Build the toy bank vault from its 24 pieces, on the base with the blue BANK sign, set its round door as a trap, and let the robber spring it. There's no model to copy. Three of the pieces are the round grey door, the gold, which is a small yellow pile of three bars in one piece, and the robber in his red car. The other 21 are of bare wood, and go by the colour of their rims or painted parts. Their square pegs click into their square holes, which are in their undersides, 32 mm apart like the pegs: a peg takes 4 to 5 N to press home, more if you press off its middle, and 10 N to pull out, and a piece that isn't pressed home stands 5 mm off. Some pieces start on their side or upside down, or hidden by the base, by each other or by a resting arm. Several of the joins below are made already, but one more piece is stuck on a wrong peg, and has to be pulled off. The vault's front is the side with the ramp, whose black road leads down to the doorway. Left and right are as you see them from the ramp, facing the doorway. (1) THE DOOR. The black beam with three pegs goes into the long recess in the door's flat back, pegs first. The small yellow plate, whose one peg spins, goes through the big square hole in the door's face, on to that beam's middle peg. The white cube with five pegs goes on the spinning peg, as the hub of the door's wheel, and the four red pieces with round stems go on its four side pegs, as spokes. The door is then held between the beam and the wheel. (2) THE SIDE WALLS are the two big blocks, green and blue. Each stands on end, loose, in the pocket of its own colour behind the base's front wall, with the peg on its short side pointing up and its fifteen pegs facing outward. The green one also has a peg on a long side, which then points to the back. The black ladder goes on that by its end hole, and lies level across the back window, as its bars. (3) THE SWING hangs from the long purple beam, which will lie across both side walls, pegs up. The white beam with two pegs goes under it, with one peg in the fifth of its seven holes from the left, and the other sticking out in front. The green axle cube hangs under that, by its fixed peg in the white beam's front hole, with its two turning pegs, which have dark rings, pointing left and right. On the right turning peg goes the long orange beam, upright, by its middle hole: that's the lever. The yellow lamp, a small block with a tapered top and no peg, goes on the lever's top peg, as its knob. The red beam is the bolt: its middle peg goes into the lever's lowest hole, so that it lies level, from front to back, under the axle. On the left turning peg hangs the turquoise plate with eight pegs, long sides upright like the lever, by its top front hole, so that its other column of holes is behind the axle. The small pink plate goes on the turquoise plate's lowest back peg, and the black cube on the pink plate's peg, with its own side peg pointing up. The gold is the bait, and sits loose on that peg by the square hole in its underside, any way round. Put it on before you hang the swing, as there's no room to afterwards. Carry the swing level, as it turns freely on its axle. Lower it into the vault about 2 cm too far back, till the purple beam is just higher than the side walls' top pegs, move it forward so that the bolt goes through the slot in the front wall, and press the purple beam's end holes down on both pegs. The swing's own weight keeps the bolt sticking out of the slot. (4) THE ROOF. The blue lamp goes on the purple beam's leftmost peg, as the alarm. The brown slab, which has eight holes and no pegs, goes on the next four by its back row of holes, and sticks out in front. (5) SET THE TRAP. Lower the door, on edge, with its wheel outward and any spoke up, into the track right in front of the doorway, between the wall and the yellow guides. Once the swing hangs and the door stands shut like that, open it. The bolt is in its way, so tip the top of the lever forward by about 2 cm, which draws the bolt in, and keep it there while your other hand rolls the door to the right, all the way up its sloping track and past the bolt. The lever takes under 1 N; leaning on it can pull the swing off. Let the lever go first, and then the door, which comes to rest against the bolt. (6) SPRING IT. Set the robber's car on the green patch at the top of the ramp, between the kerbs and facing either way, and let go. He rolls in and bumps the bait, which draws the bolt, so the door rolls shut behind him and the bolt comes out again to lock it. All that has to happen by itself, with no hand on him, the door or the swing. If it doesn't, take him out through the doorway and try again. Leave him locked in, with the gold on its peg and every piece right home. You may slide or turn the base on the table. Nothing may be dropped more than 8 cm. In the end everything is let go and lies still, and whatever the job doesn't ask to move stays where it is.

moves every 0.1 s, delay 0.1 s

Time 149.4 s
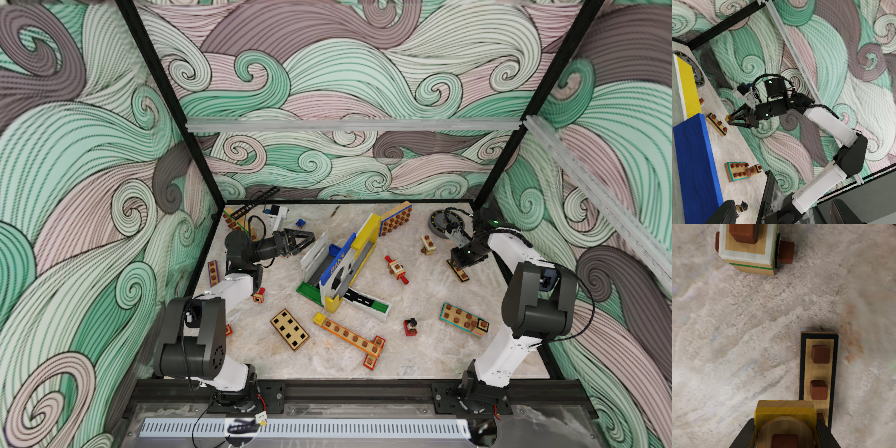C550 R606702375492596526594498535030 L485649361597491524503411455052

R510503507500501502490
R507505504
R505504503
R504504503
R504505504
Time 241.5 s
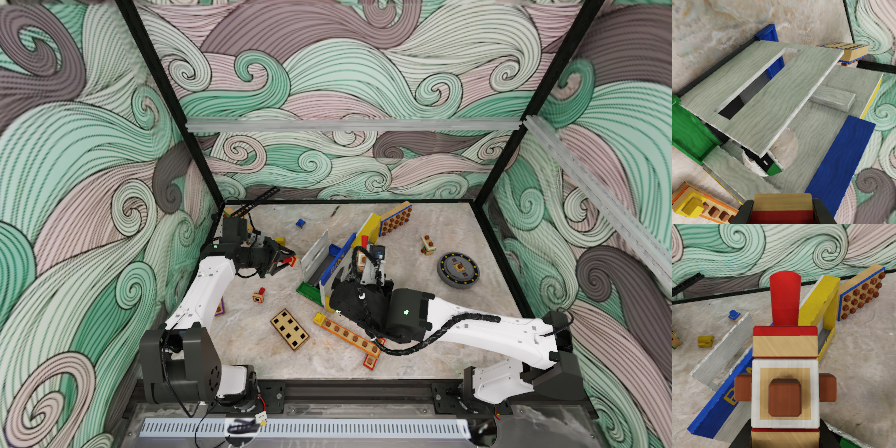C550 R519652338493543590599517499031 L468672360571559539547420537030

R503490502505503501490 L537457496525523492490
R503489502505503501490 L536456494525523492490
R503489502505503501490 L535456491525523491490
R503490502505503501490 L535456489525523491490
R503490502505503501490 L534456487525523490490
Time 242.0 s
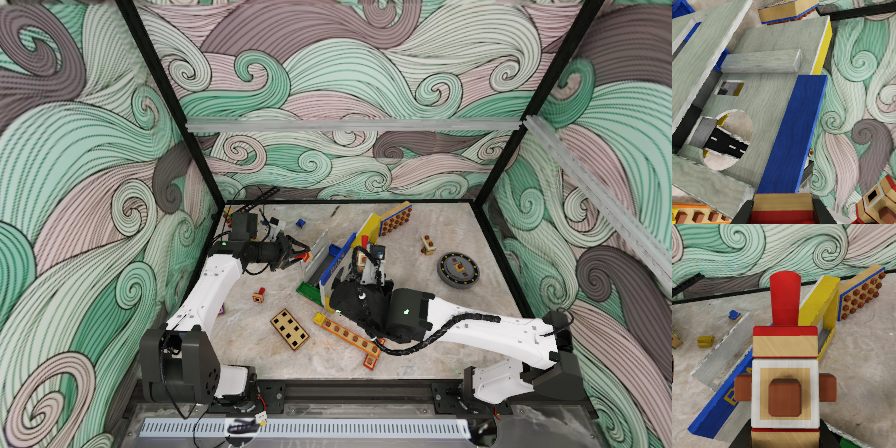C550 R518652338493543590599517499031 L481662358584545530546411503030

R503490502505503501490 L534456485525523490490
R503490502505503501490 L532457484525523489490
R503490502505503501490 L531457482525522489490
R503491501505502501490 L528460481524521489490
R502492501503502502490 L526460481523520490490
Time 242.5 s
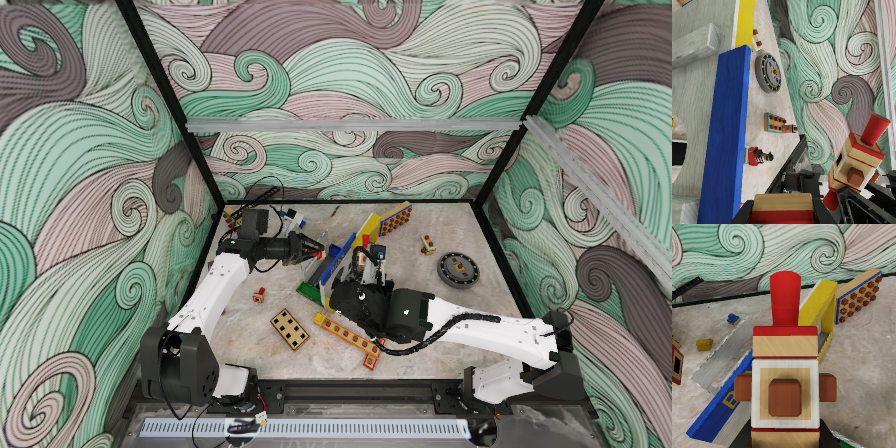C550 R519651338495541591599516498031 L492653353593532516535410474030

R501494501502501502490 L523462481522519490490
R500496500 L522463481521518490490
R500496500 L520467481519516490490
R500497500 L518470482517515491490
R500497500 L513474486514511492490
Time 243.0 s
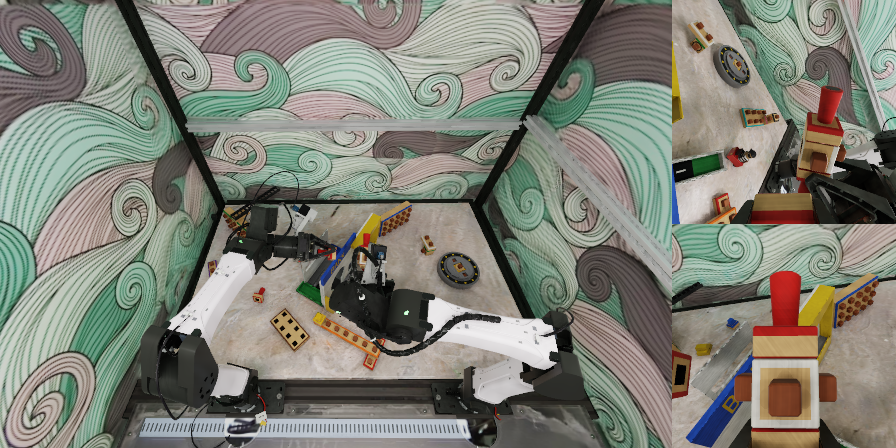C550 R519650339495540592599516498031 L499647348597523504522414454030

R500497500 L512477488512509493490
R500497500 L512479489511508494490
R500497500 L511482489509507495490
R500497500 L510485490507506495490
R500497500 L510487492506505495490
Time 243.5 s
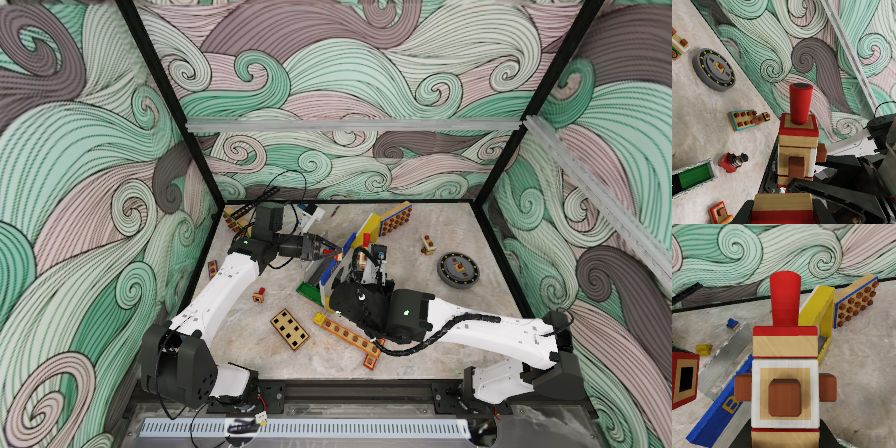C550 R519650339495540592599517498031 L503644346598520501517417447030

R500498500 L510489492505504496490
R500498500 L509492492503503497490
L509494493502503497490
L508495495502502497490
L506495495502501498490
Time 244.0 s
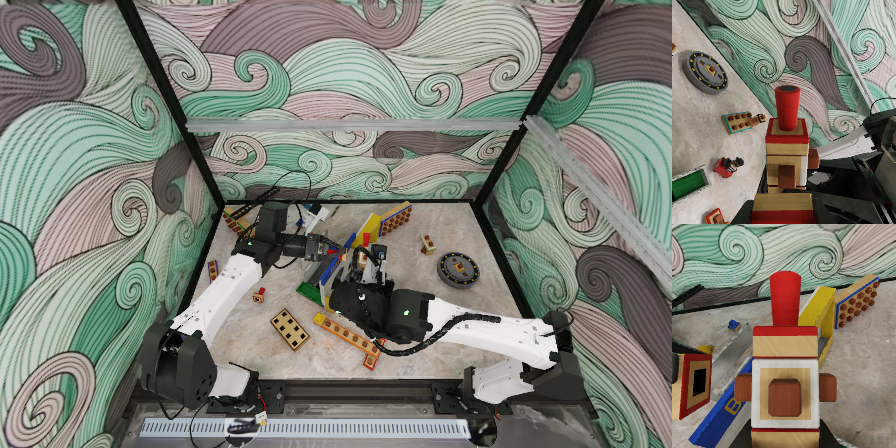C550 R519650339495539592598517498031 L506643345598518498514418445030

L504495496502501498490
L503494497503501498490
L503494496503501498490
L502494496502501498490
L502495496
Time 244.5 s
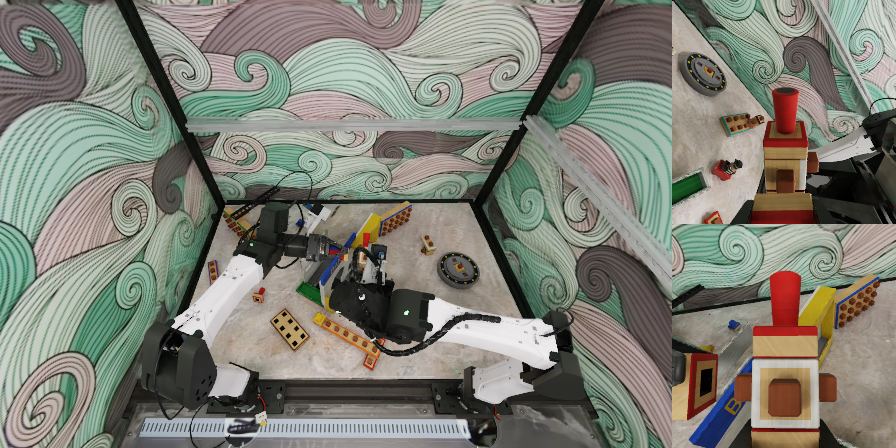C550 R519650339495539592598517498031 L506643345599517498513418445030

L502494496
L502495496
L502495496
L502495495
L502495495
L502495495
L502495495502501499490
L502494495503501499490
L502494496503501499490
L501494496
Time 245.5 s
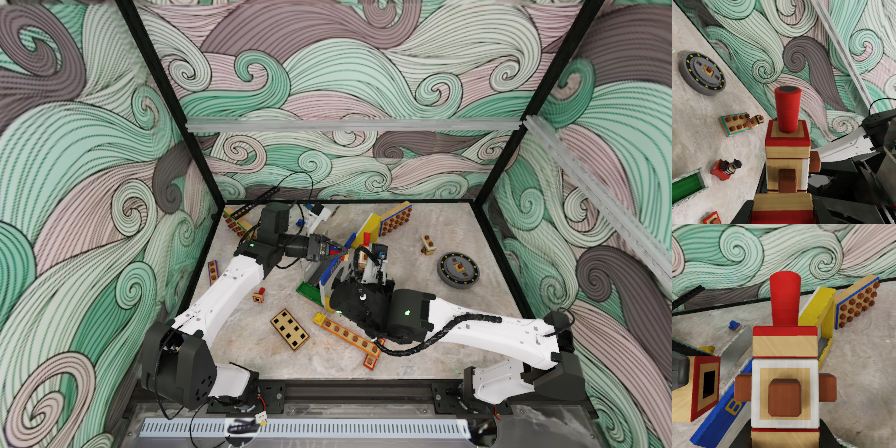C550 R519649339495539592598518498031 L507643345599517498513418445030

L501494496
L501494496
L501494496
L501494496
L500495497
L500495497
L499495497
L499496497
L499496497
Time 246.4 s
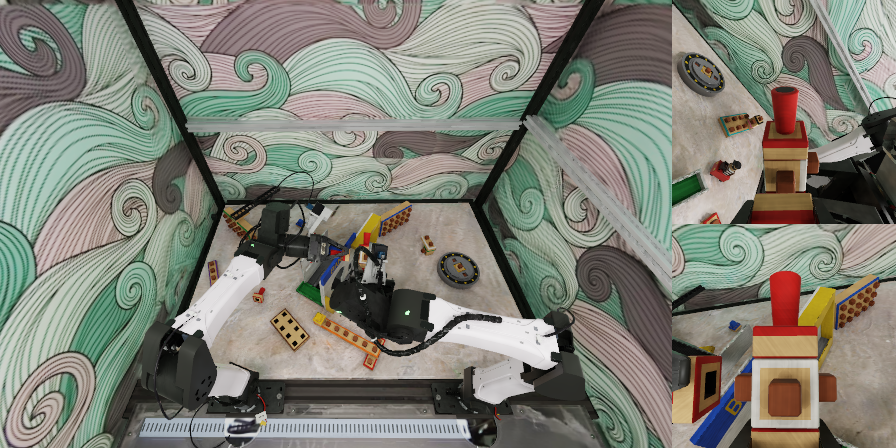C550 R519649339495539592598518498031 L507643345599517498513418444030

L499496497
L499496497
L499496497
L500496498
L500497499
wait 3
L502501500
L504501500
L505502500
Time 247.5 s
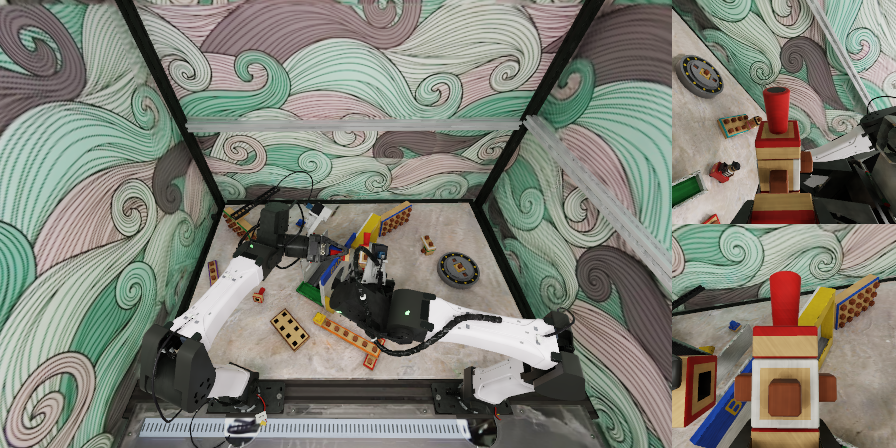C550 R519649339495539592598518498031 L507642344599516498512419443030

L505504501498499501490
L505505502
L506505503498498501490
L504505503
L502504504
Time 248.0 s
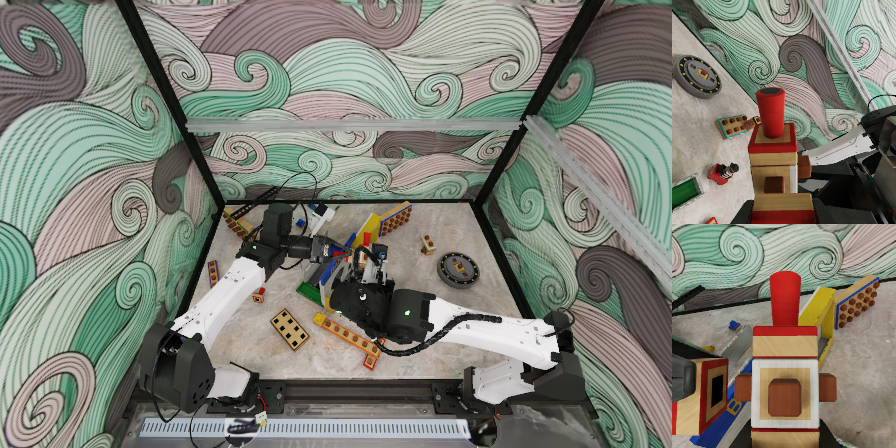C550 R519649339495539592598518498031 L509642344599516498512419442030

L501504504
L500503503
L500503503
L500504503
L500504503
L500504503
L500504503
L500504503
L500503502
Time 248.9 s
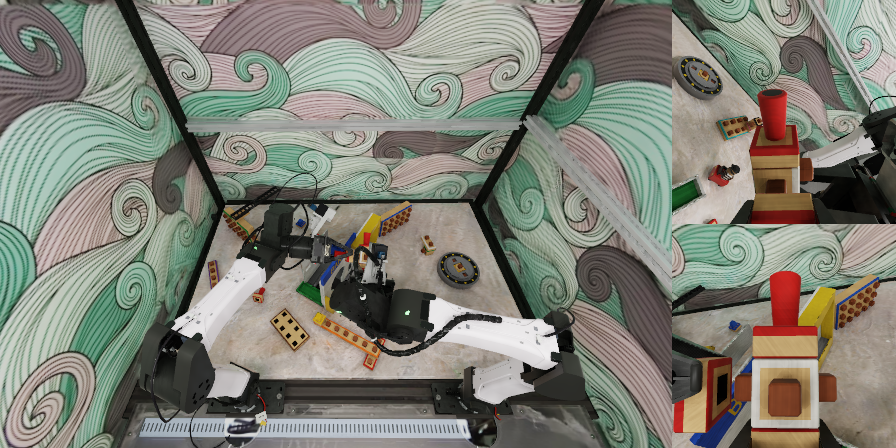C550 R519649339495539592598518498031 L509643344599516498512419442030

L500503502
L500503502
L500502502
L500502502
L501502502
L500502502
L500502502
L500502501
L500502501
L500502502
L500502501
L501502502
L500502502
L500502502
L500502501
L500502501
L502503502
L504503502498500501490
L504503502
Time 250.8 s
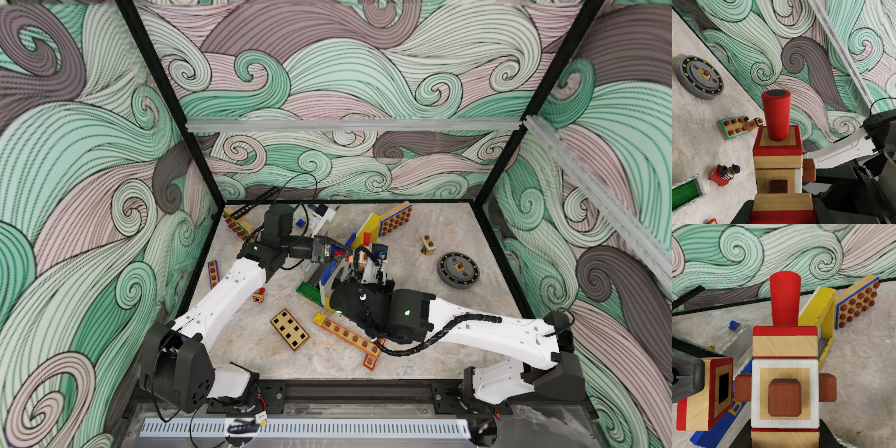C550 R519649339495539592598518498031 L510643344599517499513419443030

L503503502
L502503503
L502502502
L502502502
L502502502
L502502502
L502502502
L501501502
hold
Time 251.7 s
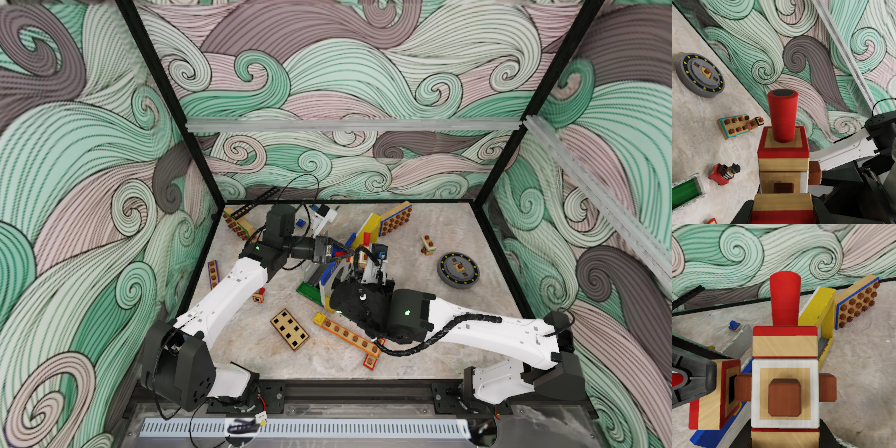C550 R519649339495539592598518498031 L510644345598517498514418444030

L500498500
L500497500
L500497500
L500497500
L500497500
L500497500
L500497500
L500497500
L501497500
L502497500
L502498499
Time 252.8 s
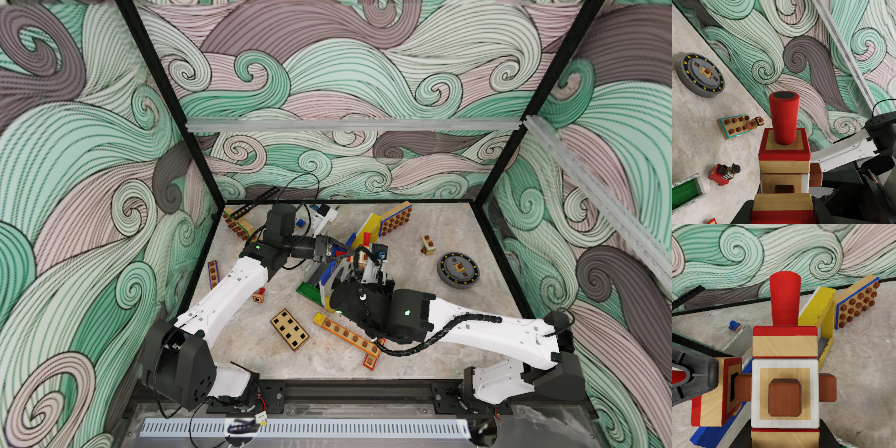C550 R519649339495539592598518498031 L511644345598517498514418444030

hold
hold
hold
hold
L500501500
L501501500
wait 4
L502501500500500501490
L503501500
L504501500
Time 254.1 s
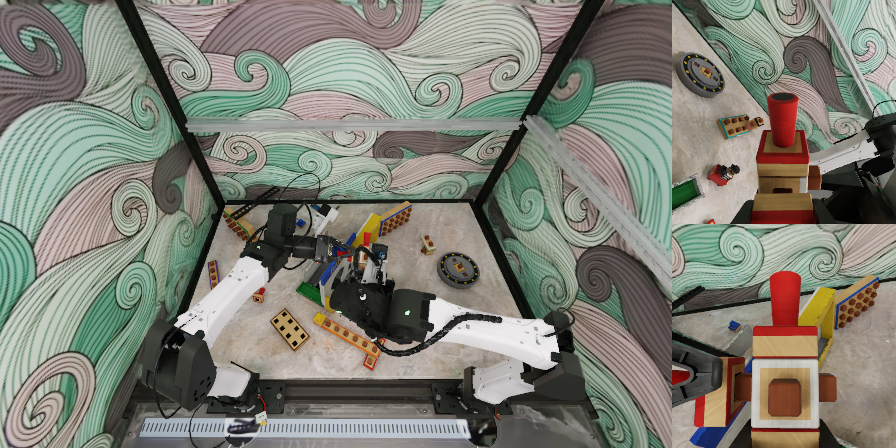C550 R519649339495539592598518498031 L511644345598518499514418445030

L504501500
R496500499500499501490 L504501500
R493499498499498503490 L505502499
R489499497499497504490 L505502498500502500490
R486498496499496506490 L506503498
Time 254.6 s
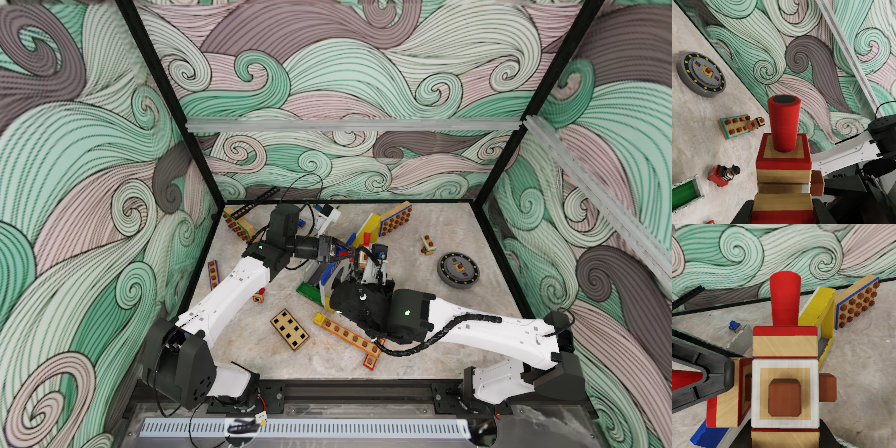C550 R519649339495539592598518498031 L512644344598519499515418445030

R483498495498495507490 L507503497
R479497495498494508490 L508504497
R476497494498493510490 L509505496499503500490
R472496493497491511490 L510505496499503500490
R473496493497491511490 L509505496499503500490
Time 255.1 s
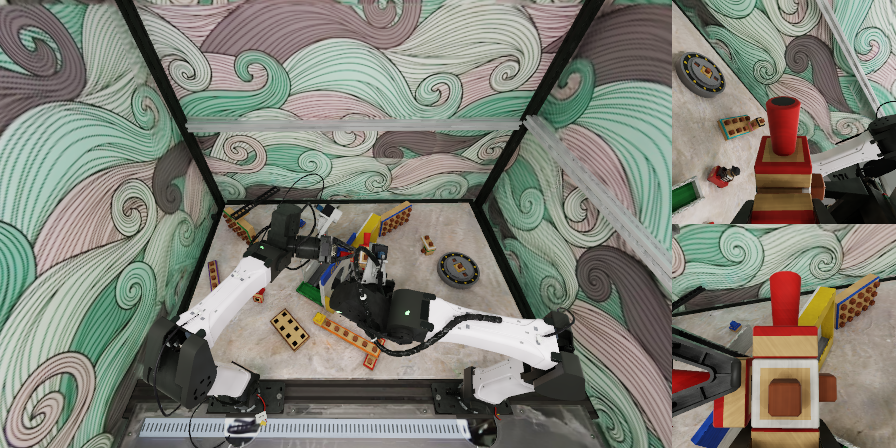C550 R519649339495539592598519498031 L513644344598519499515418444030

R474496493498492510490 L508505496
R480497495499494508490 L506504497
R484498496499495506490 L505504498499501500490
R488498497499496504490 L504503498
R487499497499496504490 L504503498
R490499498499497503490 L504503499
R493500499499498502490 L503502499
R496500499500499501490 L502502500500500500490
R499500500500499500490 L501501500
R501501501500500499490 L501501501
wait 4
L501501500500500500523
L501501500500500500523
L500501500500500500520
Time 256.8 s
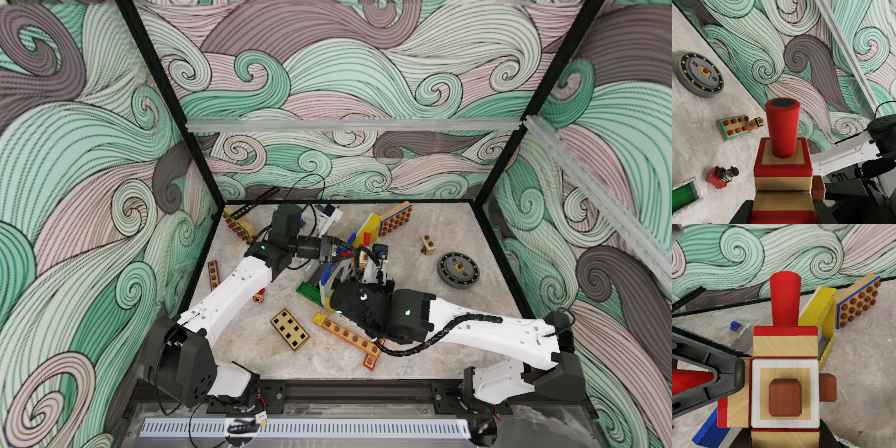C550 R519649339495539592598519498031 L514644344598518498514418445042

hold
L498499501
L499499501
L498499501
L498499502
L498499501
L499499501
L498499501
L498499501
L498499501
L498499501
L498499501
L498499501
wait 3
L492498500
L485497500
L476495500
L470493496
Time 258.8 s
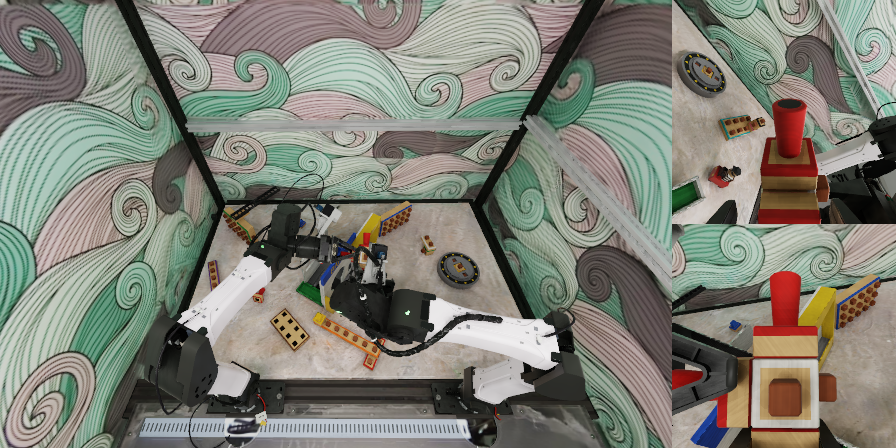C550 R519649339495539592598518498031 L512645346598519500516418445052

L468491493500502501500
L468491492499502501500
L471501495497500505523
L474512498494498508523
L476524501490496513512
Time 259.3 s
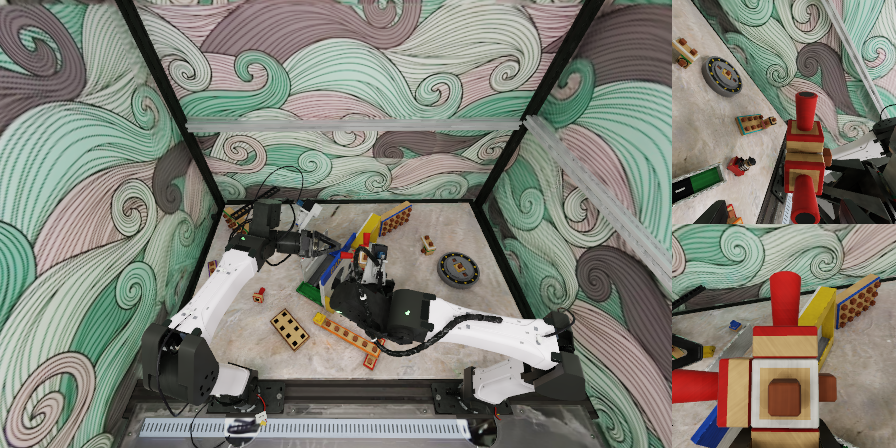C550 R519649339495539592598518498031 L500643349597522504521419446068

L476535505487494517500
L474544505485493521500
L473547502484493523500
L472546498484494524500
L472544495484495525500
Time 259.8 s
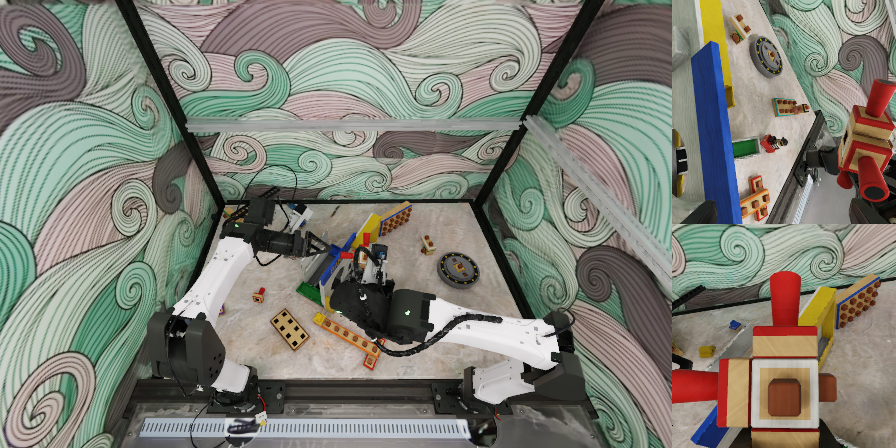C550 R519649339495539592598518498031 L491654353590542508542419458074

L470543492484496525500
L468542490484497526500
L466541488483499526500
L464540487482500526500
L462539486482501525500
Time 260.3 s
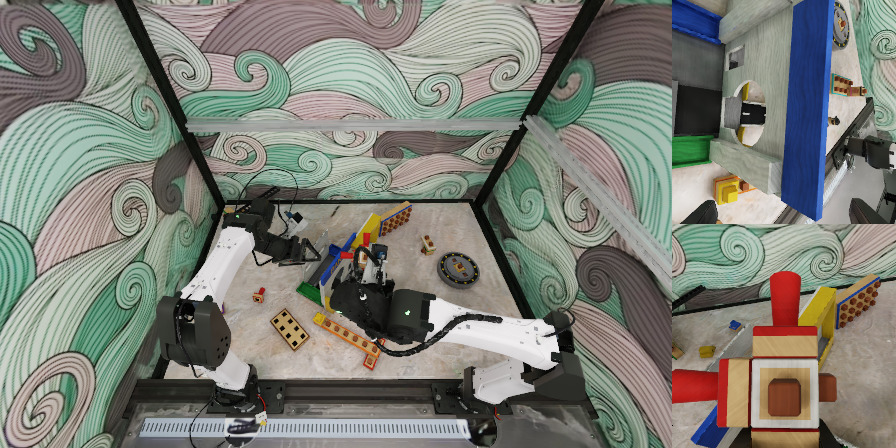C550 R519649339495539592598518498031 L481668354573568505566430472074

L461538484482501525500
L459537484481502525500
L459535484481503525500
L457534486481503525500
L456533486481504525500
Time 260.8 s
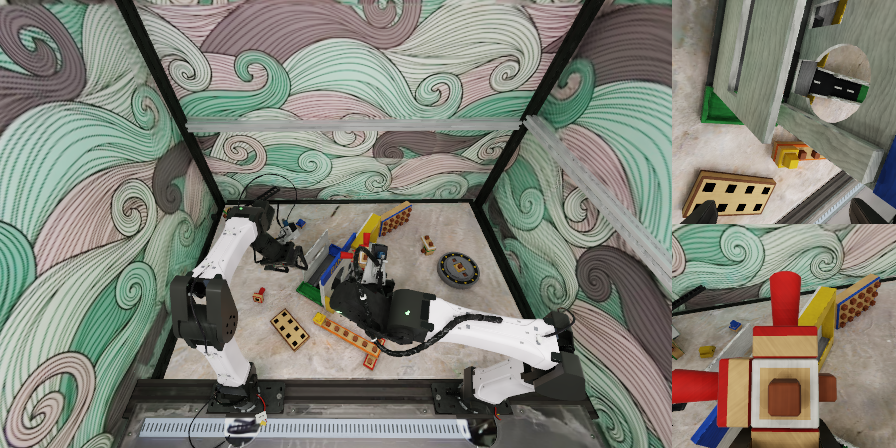C550 R519649339495539592598518498031 L467683354548587491585451482074

L466523485485503519500
L466522486485503518500
L464523487484503519500
L470519488486502515500
L468521488485503516500
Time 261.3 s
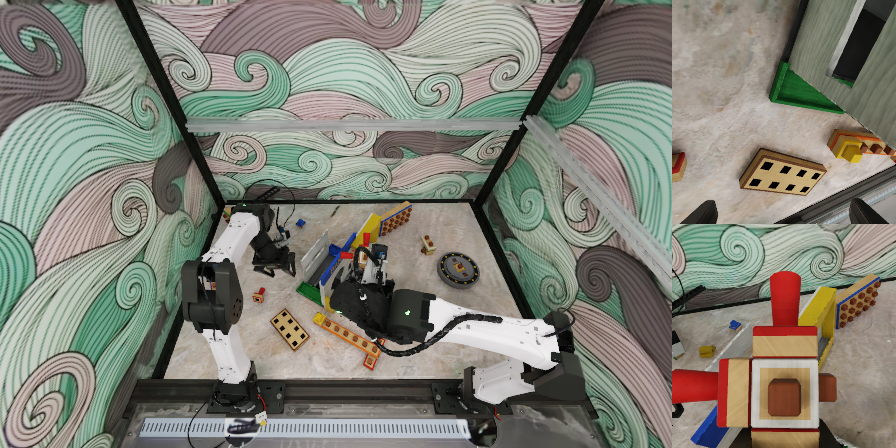C550 R519649339495539592598518498031 L455693355527594480594470485074

L466520487485503516500
L464520488484503517500
L464520487483503517500
L473512484485503513500
L476508484486503511500
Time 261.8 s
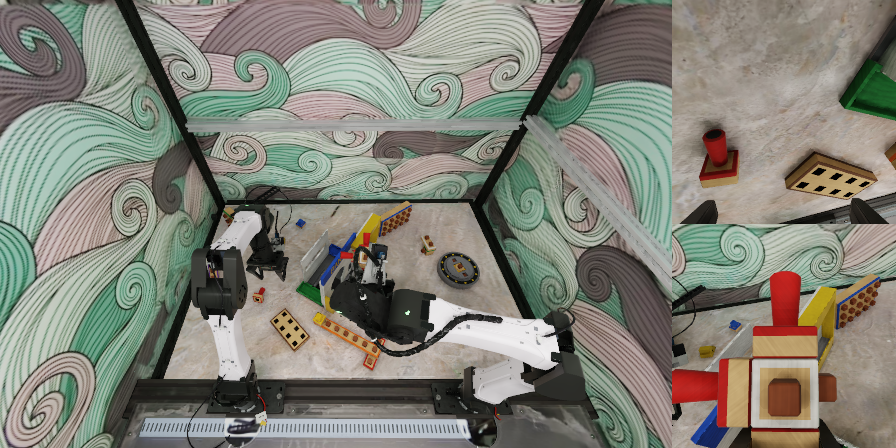C550 R519649339495539592598518498031 L445702357510595471598485485074

L478506483487503510500
L480505484487503509500
L481506482487502508500
L483504482487502507500
L484503482487502507500
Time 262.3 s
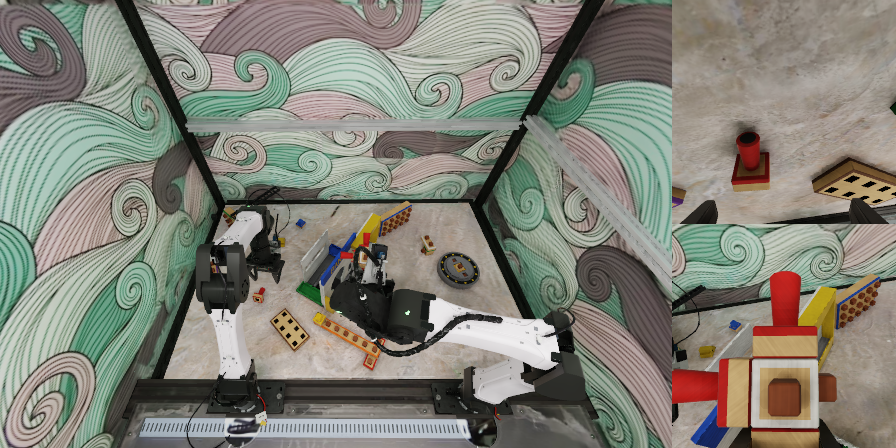C550 R519649339495539592598518498031 L440705357501594467598493483074

L486501483488502506500
L487501483488502505500
L487501482488502505500
L486501482487502505500
L488500481488501505500
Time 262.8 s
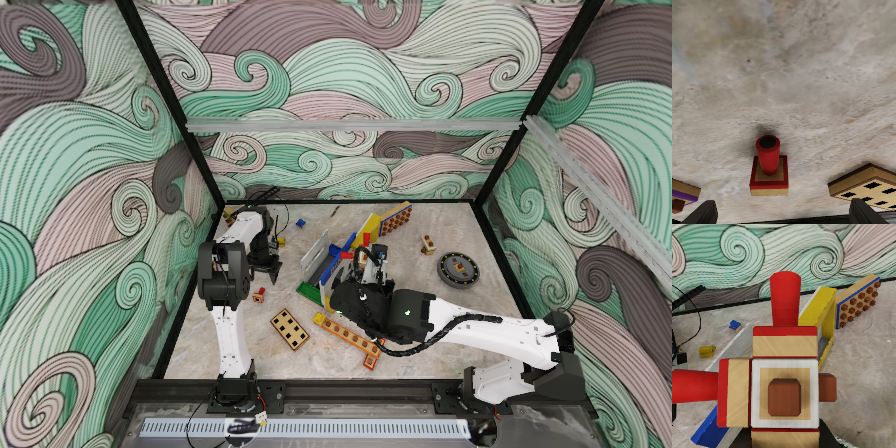C550 R519649339495539592598518498031 L437707358496593465598498482074

L491499482489501504500
L493497481489501503500
L494497481489500502500
L495497481489500502500
L495497481489500501500
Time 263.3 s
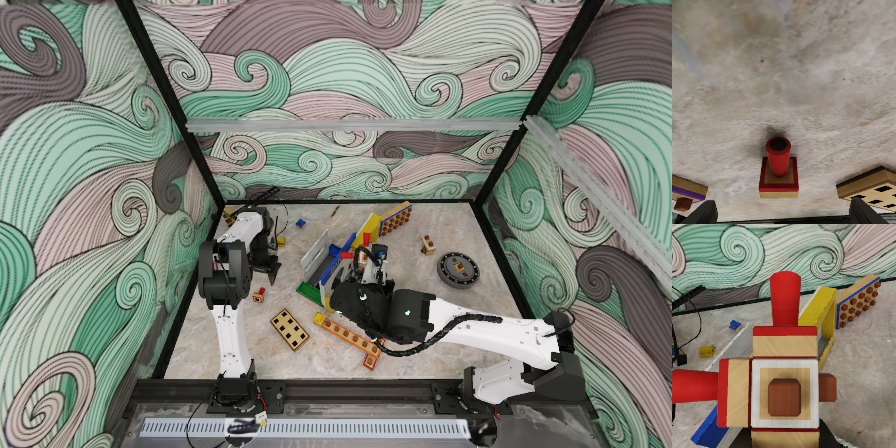C550 R519649339495539592598518498031 L435707358493593464598500481074

L495497481489500501500
L495497481490500501500
L496497482490500501500
L496497482489500501500
L496497481489500501500
L496497481490500501500
L496497481490500501500
L496497481490500501500
L496497481489500501500
L496497481489500501500
L496497481490500501500
L496497481490500501500
L496497481490500501500
L496497481489500501500
L496497481489500501500
L496497482490500501500
L496497484491500501500
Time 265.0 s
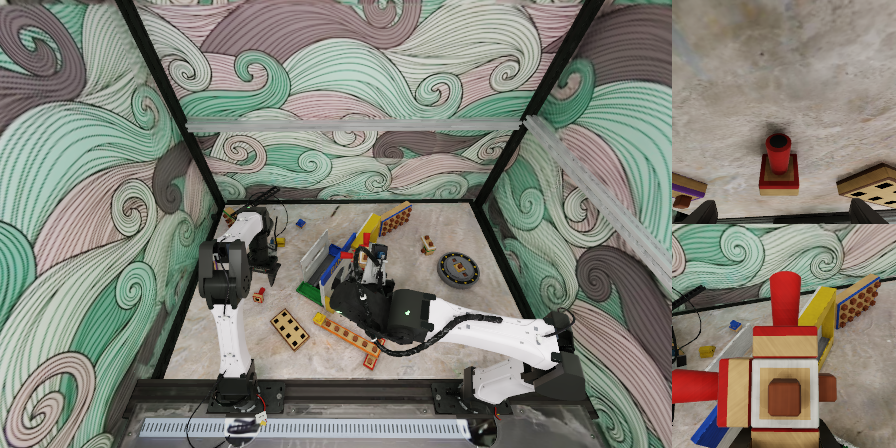C550 R519649339495539592598518498031 L435707357493592462598500481074

L496497485492500501500
L497497485492500501500
L497497485492501501500
L497497485492501501500
L497497485492501501500
L497497485492500501500
L497497485492500501500
L497497487493500501500
L498498488493500501500
